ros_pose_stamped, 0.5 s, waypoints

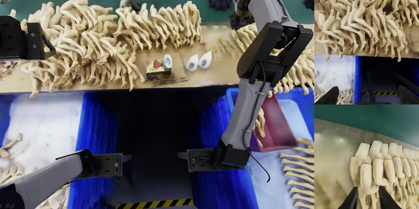R 581 -428 89, 38 -48 -79, 2 -85 53, 33. L 272 278 304, 45 1 -90, 3 -100 0, 92. Camera 39 2 571, 32 -3 -95, -5 -100 2
right_pose: {position: {x: 0.5814, y: -0.4282, z: 0.0894}, orientation: {x: 0.943, y: 0.064, z: 0.185, w: 0.268}}
right_gripper: {position: 0.0330}
left_pose: {position: {x: 0.2717, y: 0.2784, z: 0.3044}, orientation: {x: -0.973, y: -0.013, z: -0.229, w: 0.004}}
left_gripper: {position: 0.0920}

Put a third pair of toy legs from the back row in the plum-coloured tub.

right_pose: {position: {x: 0.5927, y: -0.4407, z: 0.0442}, orientation: {x: 0.948, y: 0.051, z: 0.178, w: 0.261}}
right_gripper: {position: 0.0339}
left_pose: {position: {x: 0.2717, y: 0.2783, z: 0.3046}, orientation: {x: -0.973, y: -0.013, z: -0.229, w: 0.004}}
